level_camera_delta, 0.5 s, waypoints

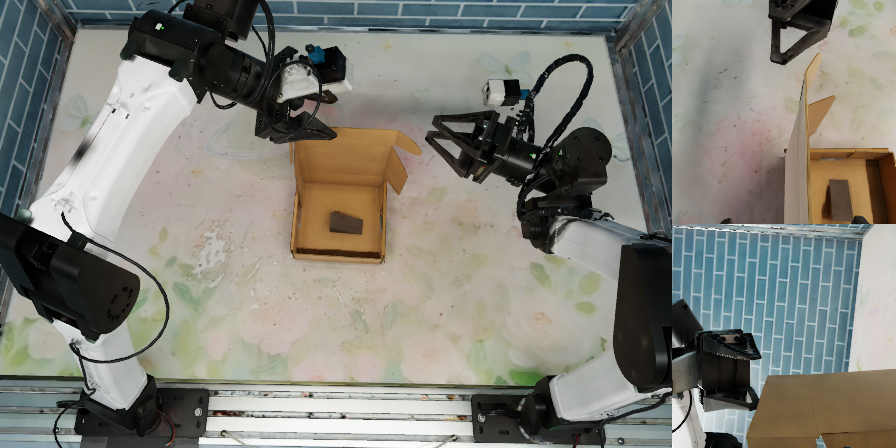R 147 615 378, -93 -6 37, -2 99 10, 45. L -9 574 374, 77 64 2, -3 7 -100, 51. Camera 839, 0 93 36, 100 0 0

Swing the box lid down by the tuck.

R502519507496506500499 L508521497495502506499
